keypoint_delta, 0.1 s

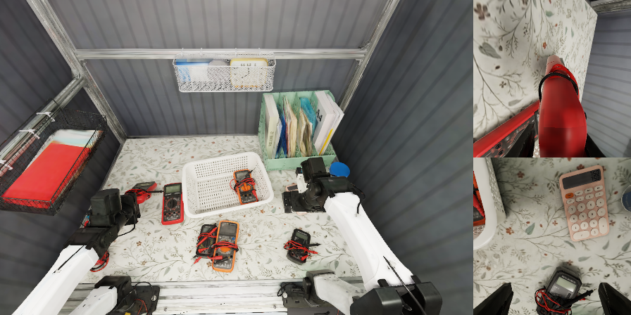R 220 651 308, -3 96 27, 100 3 3, 87. L -387 664 335, -15 64 75, -9 -77 63, 37. Camera 798, 0 77 63, 100 0 0

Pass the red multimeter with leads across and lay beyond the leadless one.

R503500506508500513509493511 L500506500499473523512532471
